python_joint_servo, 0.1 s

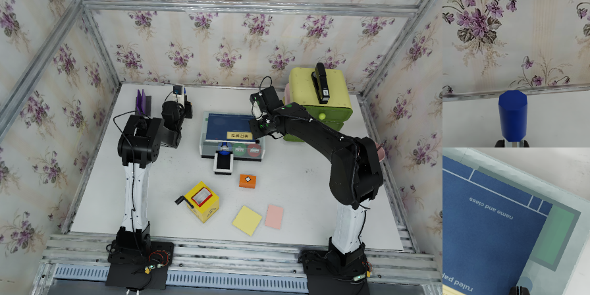R joints 30 114 92 -39 3 6, 431 -61 116, 46 20 -87, 41 -91 1, 0. L joints -6 137 73 57 0 1, 610 237 75, 99 -11 -13, -11 -99 0, 10. Camera -157 49 885, 54 2 -84, 5 -100 1
right.servo_j([0.528, 1.990, 1.608, -0.675, 0.058, 0.097])
right.gripper.move(0.000)
left.servo_j([-0.105, 2.389, 1.274, 0.987, -0.003, 0.010])
left.gripper.move(0.010)

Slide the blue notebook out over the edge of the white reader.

right.servo_j([0.585, 2.070, 1.705, -0.703, 0.094, 0.162])
left.gripper.move(0.000)
